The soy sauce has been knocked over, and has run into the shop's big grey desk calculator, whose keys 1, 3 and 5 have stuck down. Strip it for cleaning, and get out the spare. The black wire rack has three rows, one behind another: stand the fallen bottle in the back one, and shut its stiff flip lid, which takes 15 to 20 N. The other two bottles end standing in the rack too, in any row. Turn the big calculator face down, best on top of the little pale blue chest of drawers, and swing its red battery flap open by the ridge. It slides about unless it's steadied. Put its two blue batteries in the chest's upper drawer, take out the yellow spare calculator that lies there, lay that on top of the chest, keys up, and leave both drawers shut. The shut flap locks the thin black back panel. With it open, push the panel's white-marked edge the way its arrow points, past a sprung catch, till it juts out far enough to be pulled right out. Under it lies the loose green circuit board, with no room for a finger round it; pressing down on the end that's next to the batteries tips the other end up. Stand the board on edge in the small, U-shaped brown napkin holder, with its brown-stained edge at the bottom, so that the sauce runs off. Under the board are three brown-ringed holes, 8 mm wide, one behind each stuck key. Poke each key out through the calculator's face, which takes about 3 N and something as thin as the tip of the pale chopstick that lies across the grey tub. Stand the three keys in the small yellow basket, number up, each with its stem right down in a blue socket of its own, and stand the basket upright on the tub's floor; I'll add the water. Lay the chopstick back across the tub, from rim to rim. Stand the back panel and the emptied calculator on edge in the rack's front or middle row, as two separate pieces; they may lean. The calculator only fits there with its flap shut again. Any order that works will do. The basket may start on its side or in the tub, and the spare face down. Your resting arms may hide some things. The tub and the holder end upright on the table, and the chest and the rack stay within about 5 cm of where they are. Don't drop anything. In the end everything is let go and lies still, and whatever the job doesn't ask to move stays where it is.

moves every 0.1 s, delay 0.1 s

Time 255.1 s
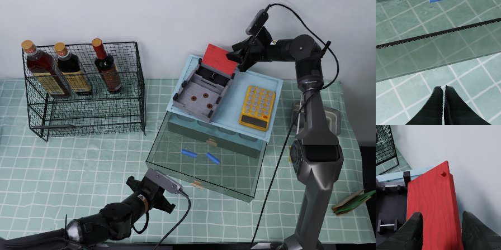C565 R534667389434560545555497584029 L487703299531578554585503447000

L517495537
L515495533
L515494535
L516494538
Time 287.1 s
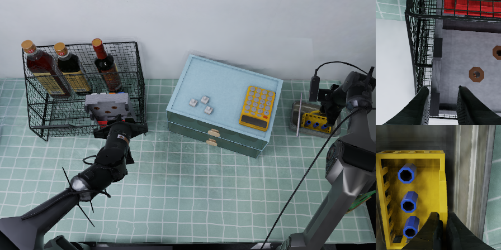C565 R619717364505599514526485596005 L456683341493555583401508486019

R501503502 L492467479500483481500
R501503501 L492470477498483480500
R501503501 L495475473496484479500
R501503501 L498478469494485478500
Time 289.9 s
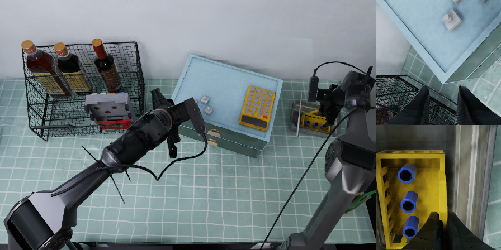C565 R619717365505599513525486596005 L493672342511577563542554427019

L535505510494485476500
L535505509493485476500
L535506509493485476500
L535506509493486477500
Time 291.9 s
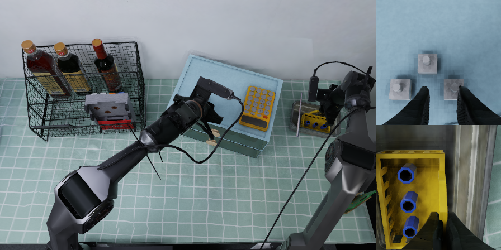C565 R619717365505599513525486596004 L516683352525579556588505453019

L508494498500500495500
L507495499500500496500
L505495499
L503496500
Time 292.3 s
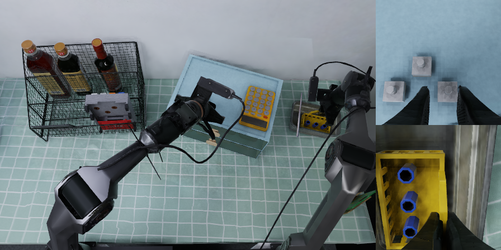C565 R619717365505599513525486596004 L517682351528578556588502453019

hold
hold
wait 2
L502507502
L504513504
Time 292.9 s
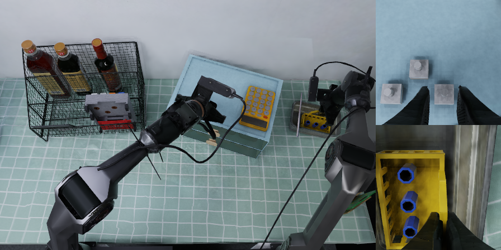C565 R619717365505599513525486596004 L518682351529578556588501453019

L504514504
L503516504
L502515504
L501515503
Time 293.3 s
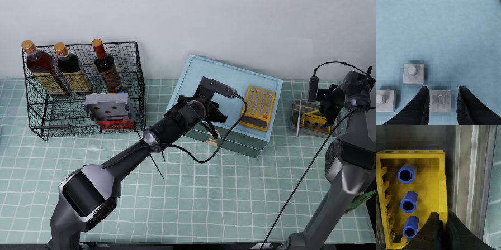C565 R619717365505599513525486596004 L520684353530577556588500453019

L500513502
L499512503
L498513503
L499514504
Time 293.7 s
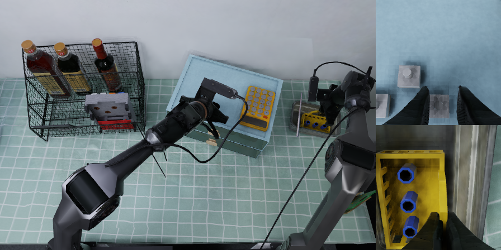C565 R619717365505599513525486596004 L521687354530577556588499453019

L498512504
L497510503
L496507502
L496505502
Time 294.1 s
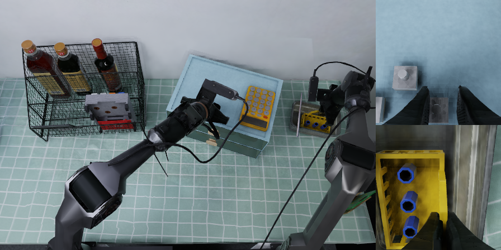C565 R619717365505599513525486596004 L521689354530577556588499453019

L496505502
L496505502
L496505501
L497504501
L498503500
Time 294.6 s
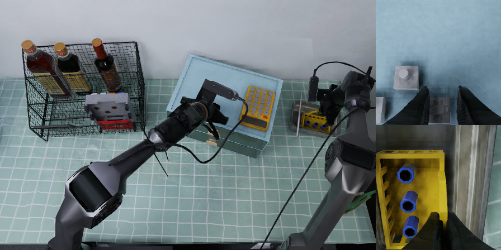C565 R619717365505599514525486596004 L521690354529578556588500453019

hold
hold
L499500500500500500486
L500500500500500500486
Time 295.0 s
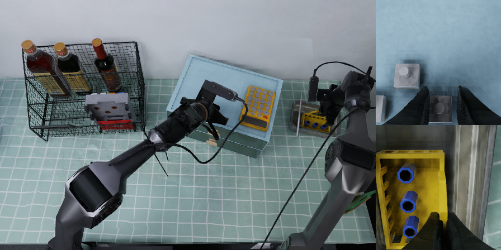C565 R619717365505599514525486596004 L521690354529578556588501453015

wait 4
L500499500500500500506
hold
hold
hold
R500500500500500501514 L500485501499498498500
R500500500500500501514 L500470502497497495500
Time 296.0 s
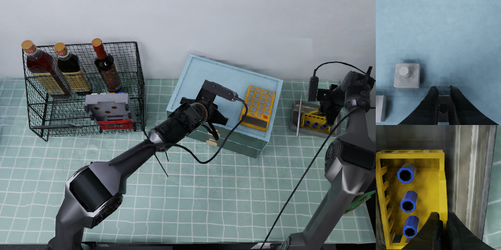C565 R619718365505599514525485596007 L521690354529578556588501453006

R499500499499500501510 L500465501497497494500
R498495497 L500469503494495490500
R498493497 L500477504491493486500
R497478497502500500500 L500481504490493485500
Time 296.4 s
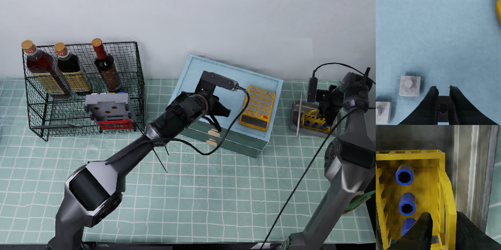C565 R620719366505599514525486596017 L521681355532577554590492457006

R496464496505501499500 L501485504490494485500
R495453496507501498500 L502488503491494486500
R496464496506501499500 L502491502494496490500
R486471500506504504500 L502489503494496490500
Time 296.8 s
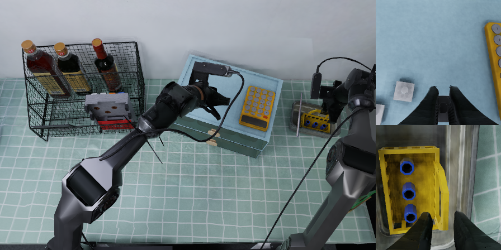C565 R619709365507598519525480595017 L522676357541577550590475465006

R475475504507507509500 L503486504493496488500
R470476506507509511500 L503485504492495487500
R464476508507511514500 L503481504491495485500
R459478510507512516500 L503478504491495483500
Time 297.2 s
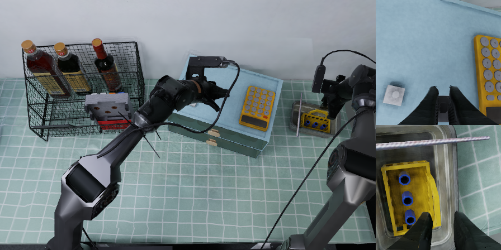C565 R614701366502597525533476591017 L522673359547574547588462472006

R465483508505510514500 L502481503492496486500
R464483508505510515500 L502479503492497485500
R462481508505511517500 L503476503492497483500
R468483506504509515500 L502480503493498486500
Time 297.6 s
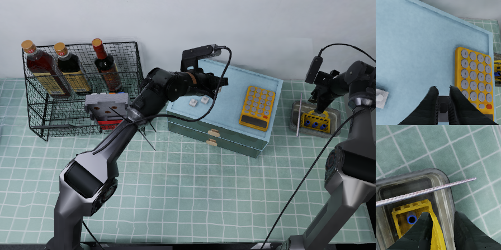C565 R603696369491595531546477586017 L523667360557570544582446481006

R466480507504510516500 L502476503493498485500
R463478506504511517500 L502472503492498483500
R468481505503509514500 L501476502493498486500
R465478505503509516500 L500471502493498484500
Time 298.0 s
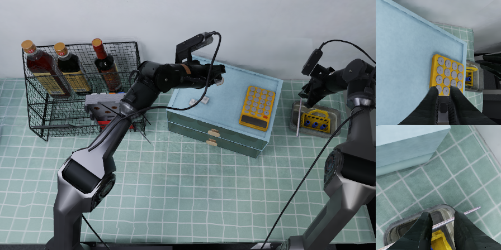C565 R593691370480591535559482579017 L524660362566563542572432488007

R461475506503511519500 L500466502493499481500
R457471505502512522500 L499460502492500478500
R456467505501513523500 L497455502492500477500
R456466504501513523500 L495452501492501476500
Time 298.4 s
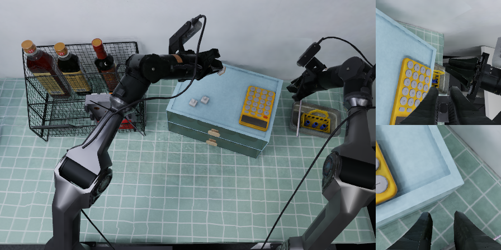C565 R582684372468586540570494571017 L523649364576551539557418496007

R457466502500512524500 L494450500493502476500
R457465500500512524500 L492448498493503476500
R459465501500512524500 L490447496494504476500
R461464500500512524500 L487446494494505476500
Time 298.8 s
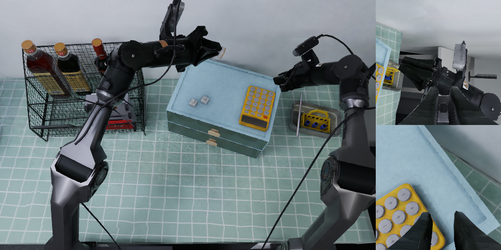C565 R568675372453577544578513561017 L521634366587532537533406503007

R464463499499512524500 L485445493495505476500
R465463497498512524500 L490461493497504484500
R466463496498511524500 L495479494499503492500
R468463496497511525500 L500492495500503497500
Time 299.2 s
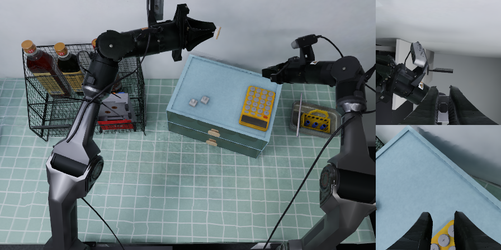C565 R557665371442565549580534549017 L516619365593513534512401507007

R468463495497510525500 L501498496
R470462494496509525500 L501498496
R472462493495508525500 L500496496
R474463492494508525500 L500496497
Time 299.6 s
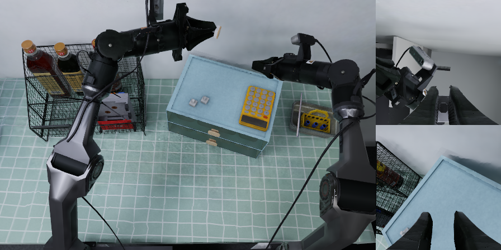C565 R548655369432552552573556538017 L517619365594513533511401508007

R475463491494508525500 L499497498
R477463490493507524500
R478463490493507524500
R480464489492506525500
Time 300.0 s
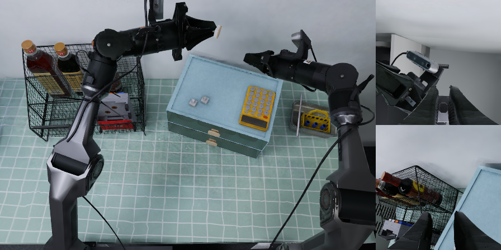C565 R540645366425538554559576527017 L517618364594512532510401507007

R481465488492505525500
R483465488491504525500
R483465488491504524500
R485466487491504524500
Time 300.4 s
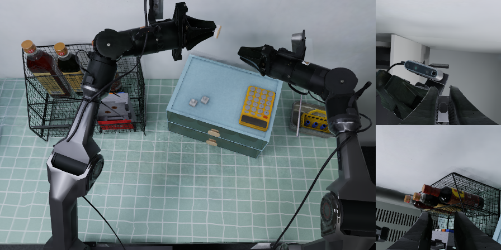C565 R535635363420524556539591516017 L517618364594512532510401507007

R487467486490503524500
R492476491493502517500
R493478491494502516500
R494480491494501515500
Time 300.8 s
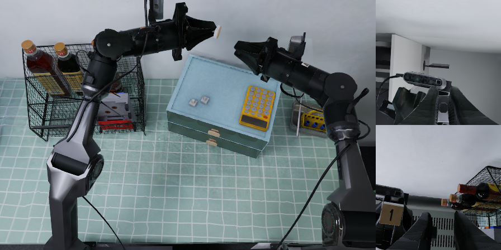C565 R531627359418512556518598505017 L517618364594512532510401507007

R494480491494501515500
R495483493496501511500
R496485494497501510500
R497487495497501509500
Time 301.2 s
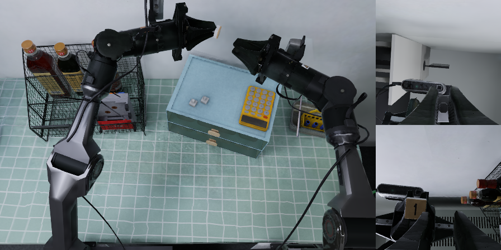C565 R529623357418506557506600499017 L517618364594512532510401507007

R497487495497501509500
R497487494497500509500
R497486494497500509500
R498486494497500509500
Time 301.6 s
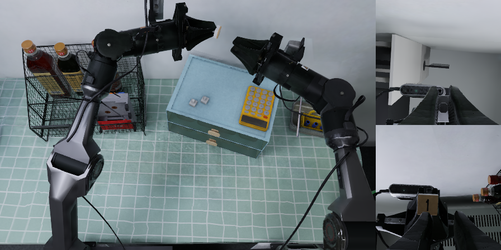C565 R528620356418501557498600495017 L517618364594512532510401507007

R498489495498501507500
R499492497499501504500
R499494498
R500495498
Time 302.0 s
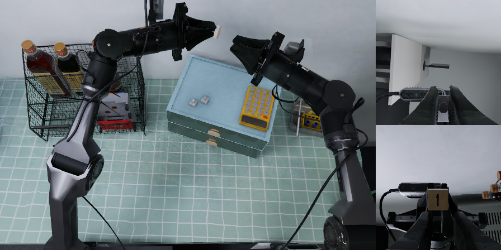C565 R528619355418498557493599492017 L517618364594512532510401507007

R500495498
R500495498
R500496499
R500497499
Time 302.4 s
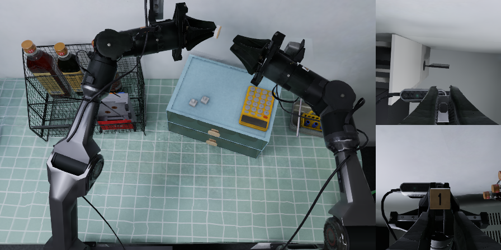C565 R528618354418498557492599492017 L517618364594512532510401507007

hold
hold
hold
hold
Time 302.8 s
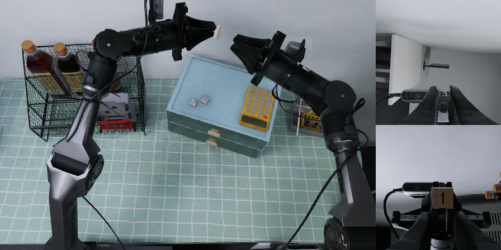C565 R528617354418497558491599492017 L517618364594512532510401507007

hold
R493500505499502499516
R487500509499504498516
R489500508499503498508
R495502506500502498500
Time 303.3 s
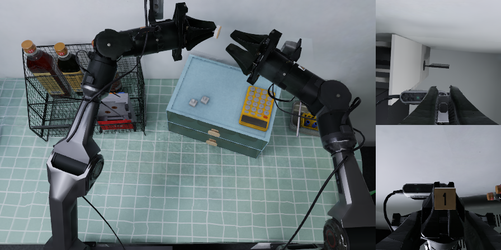C565 R524616355420497560491599492033 L517618364594512532510401507007

R499503505
R496504507
R492504510
R493503509
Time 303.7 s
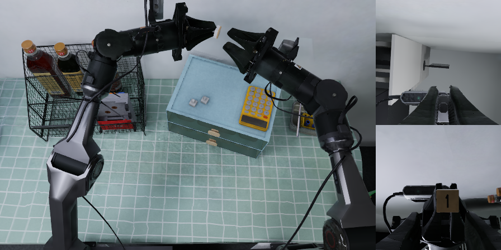C565 R524616356420498560491599492033 L517618364594512532510401507007

R493503509
R494503509
R493503509
R493503509
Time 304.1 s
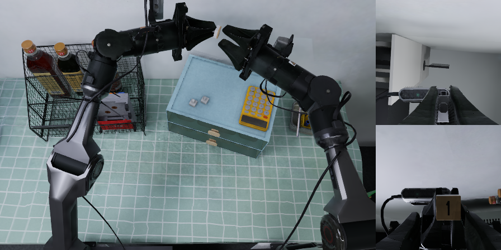C565 R521616358420497560491599492033 L517618364594512532510401507007

R493503509
R493503509
R495504508
R497504506
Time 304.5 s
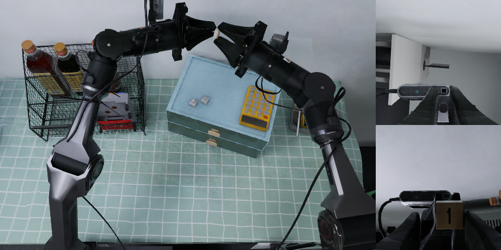C565 R519616359420498560491599492033 L517618364594512532510401507007

R499503505
R499503504
R499503504
R500503503
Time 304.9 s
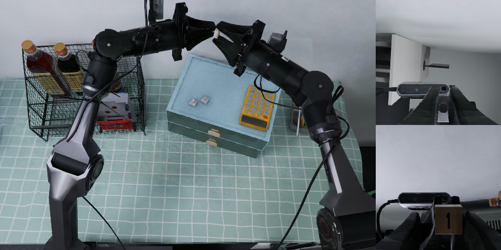C565 R518617360420498560491599492033 L517618364594512532510401507007

R500502502
hold
hold
R500500500500500500477
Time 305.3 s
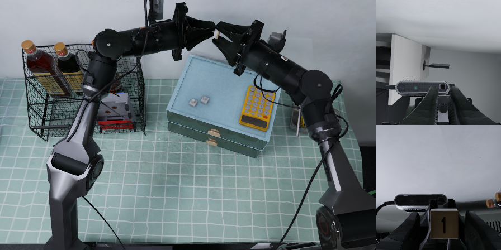C565 R518617361420499560492599492033 L517618364594512532510401507007

R500500500500500500477
R500500500500500500489
R500500499500500500492
R500499499500500500492
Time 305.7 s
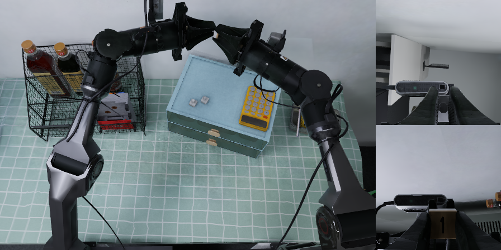C565 R518617361420499560493599492019 L516618364594512532510401507007

R500500500500500500492
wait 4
L500500500500500500514
L500500500500500500514
L500500500500500500508
hold
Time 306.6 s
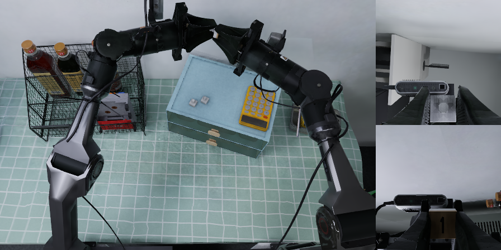C565 R518617361420499560493599492019 L516618364594512532510401507019

L488508496500499503500
L475516493501499507500
L477513494502499506500
R511510508501503495490 L487521499503498510500
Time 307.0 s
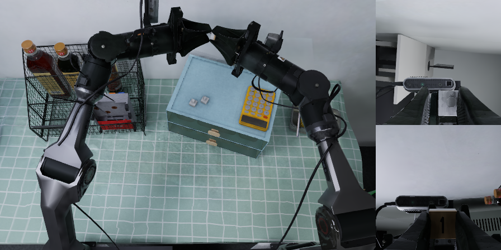C565 R516618360419500559493599491019 L512620362593515532514401507019

R519521516501504489490 L498533504503497514500
R518526516502503486490 L503535504502497514500
R518533517501502483490 L505535503504498515500
R518535516501501482490 L506533503505498516500
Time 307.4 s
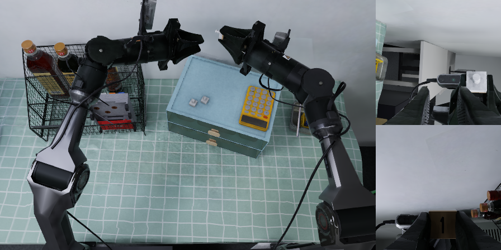C565 R523623365423507563502600492019 L510630363590527534527404506020

R517533513501500483490 L506529503505498515500
R519534512500500483490 L505529503506498515500
R521535512500500482490 L504530502506498515500
R522535512500500482490 L503529502506498515500
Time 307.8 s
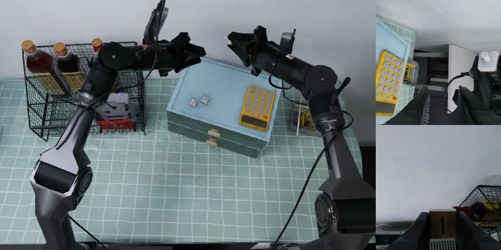C565 R529633370427520565520598492019 L511641363584541536543410502020

R523535511499499482490 L502527501507499515500
R525535510498499483490 L501525501507500515500
R526536509498499483490 L501524501508500515500
R528536508498499483490 L501524501508500514500
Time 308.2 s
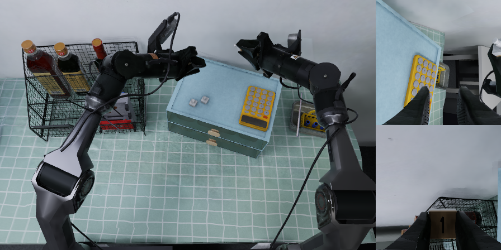C565 R538644374432534565537592491019 L511651363575553538558419498020

R529536506497499483490 L501523500508501514500
R530536506497499483490 L500522500508501514500
R520525503498498488490 L500513501506501510500
R520524502497498488490 L500512501507501510500
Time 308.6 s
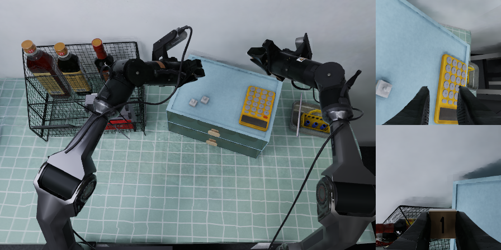C565 R547655377440547565552584488019 L511659362567562540570429492020

R524526501496498487490 L499513501507502511500
R529531501496498485490 L499517500508502513500
R522524500496498489490 L500512500506502509500
R523524499496498489490 L501511500507502509500
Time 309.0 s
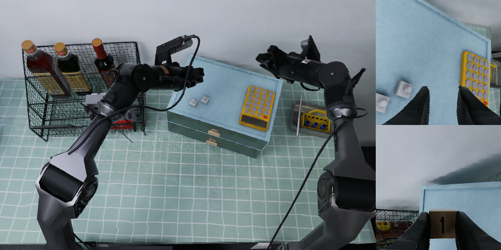C565 R557663378447557563564575485019 L509665361559569542579441486020

R526526498495498488490 L500511500508502510500
R531530498495498486490 L499513499509503512500
R523523498496498490490 L500509500507502509500
R524523497495498490490 L500508501507503509500
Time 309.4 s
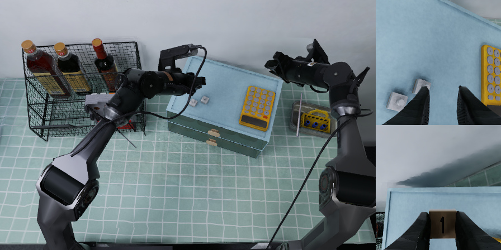C565 R564670378454565560572567483019 L509670360553573544584450481020

R527524495494498489490 L500508500508504510500
R533528494493498487490 L500511500509505512500
R524522495495498490490 L501507500507503509500
R525522494494498490490 L501506500508503509500
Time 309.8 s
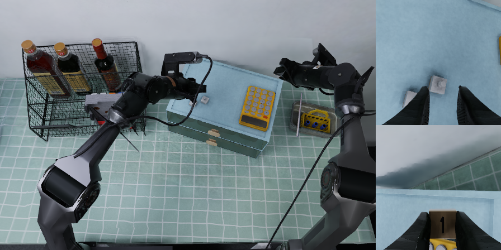C565 R573677378461573557579558480019 L508674360546576546589461474020

R528523493494498490490 L500507500508504509500
R534527491492498488490 L500509500509505511500
R525521493494498491490 L501505500507504508500
R526521491493498491490 L501504500508505508500
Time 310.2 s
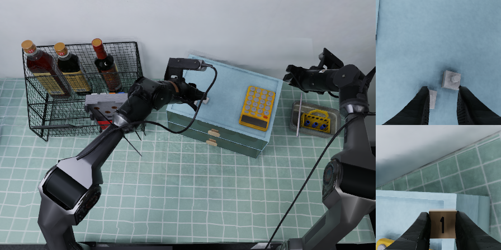C565 R582683376469580552585548477019 L507677359540578548591473469020

R529521489493498490490 L501504500509505509500
R535524487492498489490 L501505499510506511500
R526519490493498492490 L502503500508505508500
R526519489493498492490 L503502500508505508500
